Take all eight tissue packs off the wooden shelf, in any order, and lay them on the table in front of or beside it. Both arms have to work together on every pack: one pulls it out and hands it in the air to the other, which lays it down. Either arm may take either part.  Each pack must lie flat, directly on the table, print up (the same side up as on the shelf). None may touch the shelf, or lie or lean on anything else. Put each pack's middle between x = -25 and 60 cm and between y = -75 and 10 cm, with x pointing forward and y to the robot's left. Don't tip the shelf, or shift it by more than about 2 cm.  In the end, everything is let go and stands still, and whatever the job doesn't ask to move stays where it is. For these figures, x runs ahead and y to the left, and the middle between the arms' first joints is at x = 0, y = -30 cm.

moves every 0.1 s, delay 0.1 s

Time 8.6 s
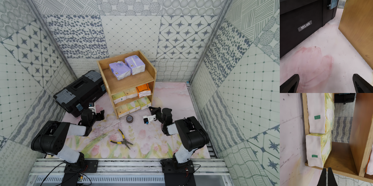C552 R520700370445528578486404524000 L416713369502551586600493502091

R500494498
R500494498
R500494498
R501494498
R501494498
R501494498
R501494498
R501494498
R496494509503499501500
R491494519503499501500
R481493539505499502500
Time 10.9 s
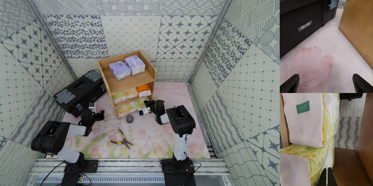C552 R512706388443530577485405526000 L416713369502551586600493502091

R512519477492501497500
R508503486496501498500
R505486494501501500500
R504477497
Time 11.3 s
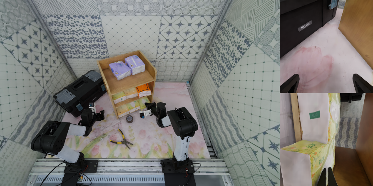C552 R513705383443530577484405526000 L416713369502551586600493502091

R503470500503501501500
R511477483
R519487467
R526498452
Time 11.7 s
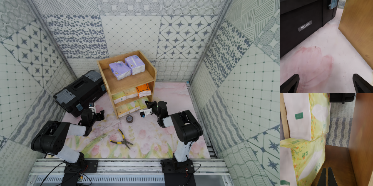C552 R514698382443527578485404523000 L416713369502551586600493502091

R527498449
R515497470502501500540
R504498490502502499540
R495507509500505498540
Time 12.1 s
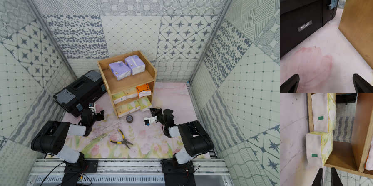C552 R522699366445531578485405527025 L416713369502551586600493502091

R494517516497508497540
R492523521496511496540
R493522524496513497525
R496515522498513498508
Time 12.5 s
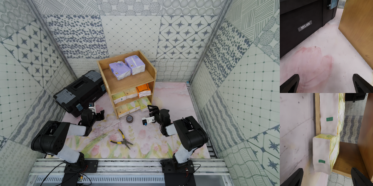C552 R519707369450537578482407532082 L416713369502551586600493502091

R499510519499512499500
R502503514500509500500
R502499510501506501500
R502497507501504501500
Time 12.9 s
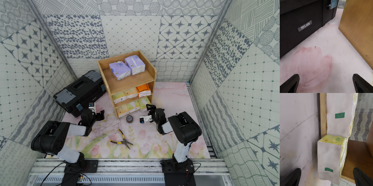C552 R518711372458541581482409537087 L416713369502551586600493502091

R501497505501503501500
R500497504
R499497504
R499497504
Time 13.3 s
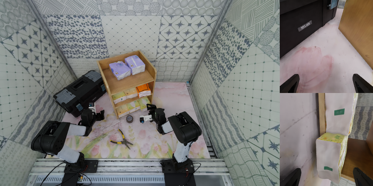C552 R519711373460541582482409537087 L416713369502551586600493502091

R498497503
R498497503
R498497503
R499497504
R499497504
R499498503
R499498503
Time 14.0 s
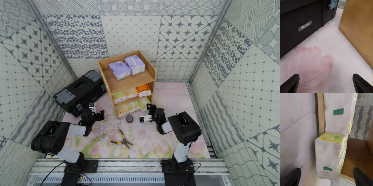C552 R519711373460541582483409537087 L416713369502551586600493502091

R499498503
R499499502
R499499502
R499498502
R499499502
R499498502
R499498502
R499498502
R499498502
R495499508 L506496495501506504500
R492499513 L512491490503511509500
R486500522 L525481479507523519500
R484502527 L537472471510534527500
R485504525 L546466464514542534500
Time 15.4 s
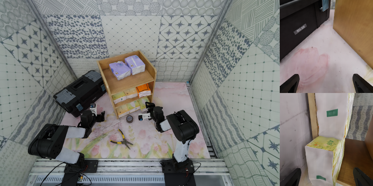C552 R515710379460538583484408535087 L419709366507548587599503490091

R488507520 L550466461517545538500
R495508509497501499460 L552471457519546541500
R498507503497500499460 L552476455520546542500
R501505500498500499460 L551478454523545542500
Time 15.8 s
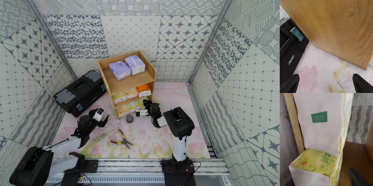C552 R512711385460539583484408535061 L434694355531534588580541456091

R500498501500500500460 L550479454525544541500
R499497502501500501460 L550481453528542539500
R499497502501500501460 L550481453530541537500
R503489495501500501460 L550474455535539533500
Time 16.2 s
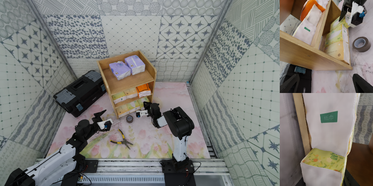C552 R512712384460541582483409537047 L448684343554526580542574447091

R506481488 L549465458540537529500
R513471474 L545459466540531522500
R518464463502500501490 L540458473538526516500
R522465456505500502460 L535467490528516509500
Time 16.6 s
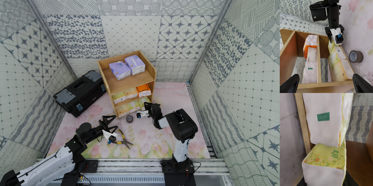C552 R514707380460540582483409537043 L465676329577519560496596474091

R523471454507500503460 L532471504520509503500
R519477446508499504460 L522487508509504502500
R513475441510497505490 L510495505503502502500
R494462444512490507490 L502491502
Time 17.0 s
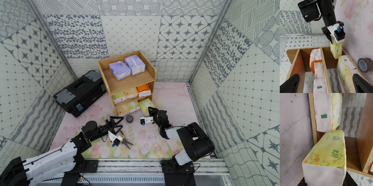C552 R521701363459537583484407534042 L474675327583520552484598488091

R478453450513483508490 L501487501503500498500
R464450459510474508490 L501488502502499498500
R457456460506468505490 L501488502
R453463460503464503490 L500489502
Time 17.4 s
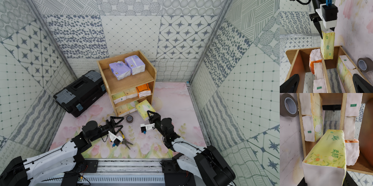C552 R515685348443521580489402518042 L474675328583520552483598488091

R450460461504462503490 L501488501
R459464466504467503490 L501488501
R468471471504473503490 L501489501
R480482479503482502490 L501489501
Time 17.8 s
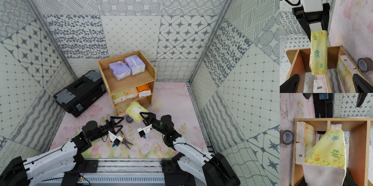C552 R502675339421516559489401512042 L474675327583520552484598489091

R489487486503489501490 L501489501
R494490492503494501490 L501489501
R496490495503496501490 L501489501
R497488496504496501490 L501489501
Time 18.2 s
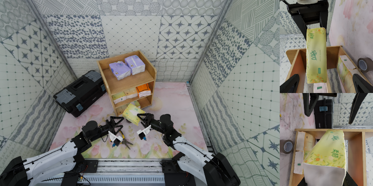C552 R499674336415516551488401512042 L474675327583520552484598489091

R497488497504497501490 L501489501
R498488497504497501490 L501489501
R498488498504497501490 L501490501
R498488498504497501490 L501493501
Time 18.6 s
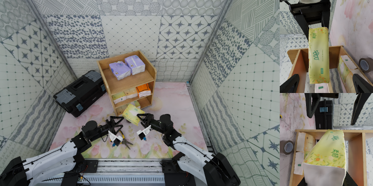C552 R498674336415517550488402512042 L474674328583519553484598489091

R498487498504498501490 L500498501
R498488498504498501490
R499488498505498501490
R499487498505498502490
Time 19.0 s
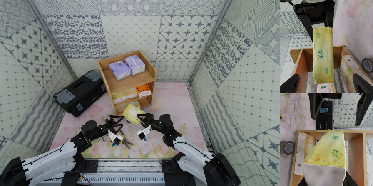C552 R498674335415517549487402513042 L475672328583517553485598491091

R499487498505498502490
R499487498505498502490 L506502505499500502500
R499487498505498502490 L511502509498501503500
R499487498505498502490 L521502517497501504500
R499488499504498502490 L527502522497501505500
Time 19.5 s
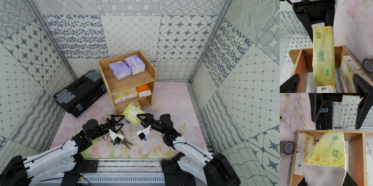C552 R498674335415517549487402512042 L477672330583520553484598489091

R499489500504499501490 L527501520498501505500
R499492501 L523498518500501504500
R500494501 L513498510501501502460
R500496501 L506502504501501502460
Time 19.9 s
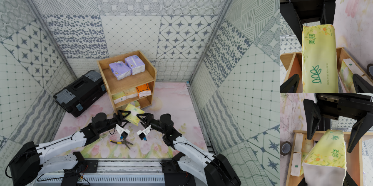C552 R498672335414515548488401510042 L484672336582525552479597485091

R500496501 L502504500500501501460
R500495501 L501506500500501502460
R500495501501500501461 L502506499500501502460
R499497500501500500462 L502507499499501502460
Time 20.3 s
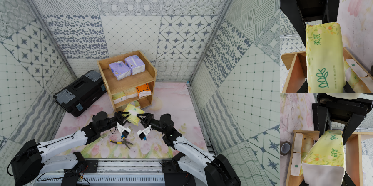C552 R498672335414515549488401510038 L485671337582524552480597486040

R499498500501499500462 L502509498499501503461
R499499500502499499462 L501510498499501503461
R500499500502499499540 L501510498499501503490
R500499500502499499540 L502510498499501504490
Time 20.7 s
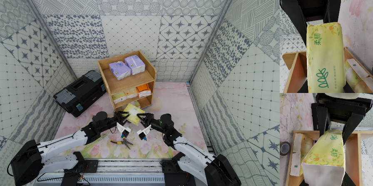C552 R498671335414514549489401510040 L485670338582523553481597487039

R500499499502499499538 L501511498499501504490
R501500500501500499506 L501508499499501503463
R513501494 L502504499500501501463
R525502487 L502503499500501501463
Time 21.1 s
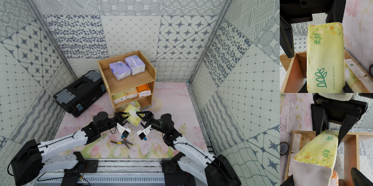C552 R498671335413513548489401508080 L485672337581526552479597485037

R534503481 L491504493
R537509478 L480508487
R523515484496498498500 L463517476497495505490
R509524489492497496500 L452523468496490507490
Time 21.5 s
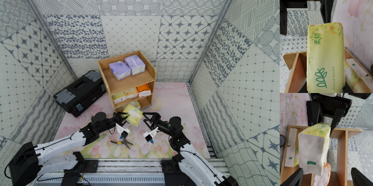C552 R508663330414506551493400499080 L483670335582524552480597487037

R497535501488501495460 L451531467493480510490
R494541511487506494460 L454540471489472513490
R488549527488515493460 L455551476484465515490
R486552542489525493460 L448558483482458516490
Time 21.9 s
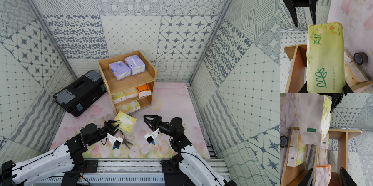C552 R507667330414509550491400503037 L471673322574529561478596481037

R485553557491533493466 L438557491483452515490
R488547566494540495489 L432552496485449513490
R491533570498542498500 L425541509489446509490
R492514571503542502500 L422529519493446505490
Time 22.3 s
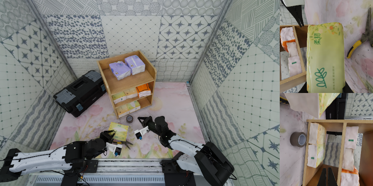C552 R498689343429530564479404521000 L459689315543552574474585455037

R496499560505536506500 L421516536500449500490
R501499546504530506500 L423510547504453499490
R509508524499521502500 L430501560510460498490
R512518510495514497500 L440500566513469500490
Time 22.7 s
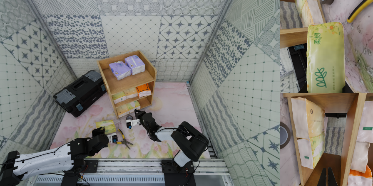C552 R493691358448527581486404523000 L440695324504558582496582443037

R513520503494509496500 L452493570515477501490
R510519500494506496500 L464488573517483500490
R507517500495504497500 L478484562517490499490
R506516499495504497500 L486480551517494498490
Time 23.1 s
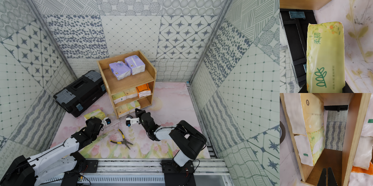C552 R495692361455527585488404524000 L418697344471550581514586452037

R506515499496503497500 L496482530513499499490
R506515499496503497500 L500490515506501501490
R505515499496503497500 L501494507503501501490
R505515499496503497500 L500497504
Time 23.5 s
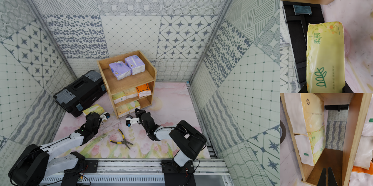C552 R495692361456527586488404524000 L414696354465544583515590459037

R506515499496503497500 L500497504
R505515499496503497500 L500497504
R505515499496503497500 L500497504
R505515499496503497500 L500496504
R505515499496503497500 L500496504
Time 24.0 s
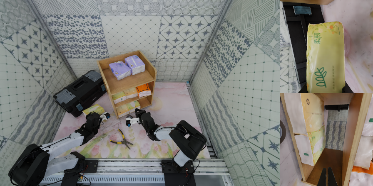C552 R495692361456527586488404524000 L414696354465544583515590459037

R505515499496503497500 L500497503
R505514499496502497500 L500498502
R504511499497502498500 L500498502
R503507499 L500498502
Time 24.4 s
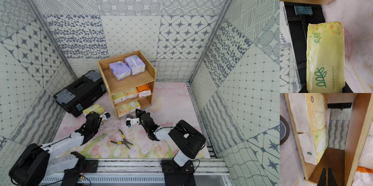C552 R496694361458530586487404527000 L414696354465543583515590460036

R502505499 L500498502
R502504499 L500498501
R501504499 L501498502
R501504499 L500498501
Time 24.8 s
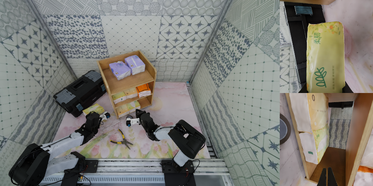C552 R496695361459530586487405527000 L414696354465543583515590460036

R501504499 L500498502
R501504499 L500498502
R501504499 L500498501
R501503499 L501498501
R501502499 L501498501
R501502499 L501498501
R501502499 L501498501
R501502499 L501498501
R501502499 L500498501
R501502499 L500498501
R501502499 L501498501
R501502499 L501498501
R501501499 L501498501
R501501499 L500499501
R495502510 L499504503
R490502521501500500500 L498510505
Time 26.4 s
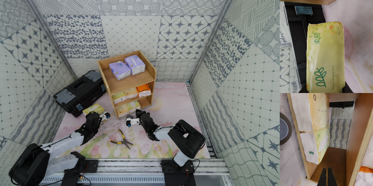C552 R496696361459531586487405528000 L414696355465543584515590460036

R480500542503500501500 L496524507
R473493557505499503500 L494534508499500500490
R474488558507499504500 L493542507
R477487548507498504500 L493541508500500499490
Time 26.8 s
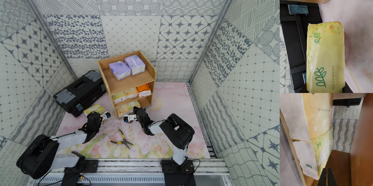C552 R490700373461532586487405529000 L413703358464544582515590459036

R485501526502497500500 L495529508
R492516512497496497500 L497519508504501498490
R499530502492497494500 L498516499499502499531
R503541498488497491500 L499513493497502500531
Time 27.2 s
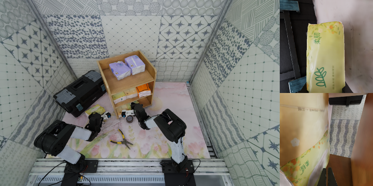C552 R486703381461532586487405529000 L411710362463541583517591463038

R509532501490498492500 L499512489495503501526
R515530502490498493500 L499512488494502502500
R526529504490498493500 L502510480492502501500
R535529506490498493500 L505507473491501500500
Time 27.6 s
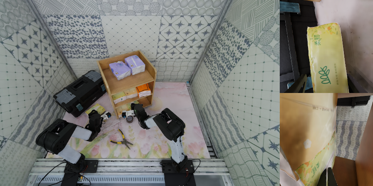C552 R486705382460535585485406532000 L411711362464541584518591463065

R538529504491499493500 L506506466490501499500
R537530500490499492500 L506510462488500499500
R529530489490499492500 L499508466488498501525
R525530482490499492500 L494503471489497503525
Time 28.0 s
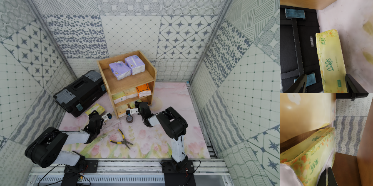C552 R494705386459534585487406531000 L416706358469543585520590461071

R524530474490499492500 L491486476491497505514
R524529469490499492500 L493470480494497505500
R522529470489499492500 L495467484495497505500
R520529474490500492500 L494477484494497505500
